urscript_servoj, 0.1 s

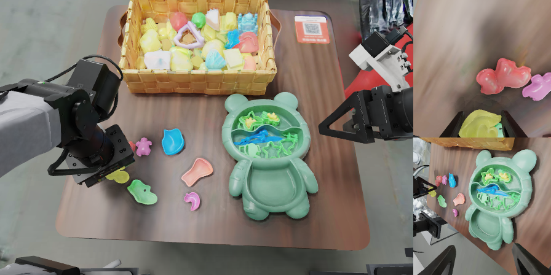R joints 21 72 58 -51 -29 16, 235 -126 169, 16 59 -79, 25 -80 -54, 69. L joints -14 83 44 -49 1 -45, 219 261 32, 2 0 -100, 51 -86 1, 44. Camera 39 81 573, 41 0 -91, -1 -100 0
servoj([0.3690, 1.2585, 1.0197, -0.8935, -0.5020, 0.2777]) # right
rq_move(63) # right
servoj([-0.2405, 1.4521, 0.7760, -0.8578, 0.0092, -0.7777]) # left
rq_move(133) # left

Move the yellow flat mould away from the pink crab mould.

rq_move(61) # right
servoj([-0.1320, 1.3478, 0.8434, -1.0531, 0.0130, -0.8190]) # left
rq_move(143) # left
